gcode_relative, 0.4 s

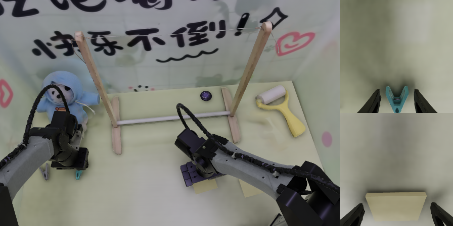R 201 -128 18, -2 -1 -100, 22 -97 1, 93. L 263 281 18, -2 0 -100, -9 -100 0, 48. Camera 32 -18 852, 43 -2 -90, -7 -100 -1

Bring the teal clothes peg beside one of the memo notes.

T1 G91 G1 X0.3 Y0.1 Z0.5
T2 G91 G1 X-0.2 Y0.0 Z0.7 A0.0 B0.0 C0.0 S47.6
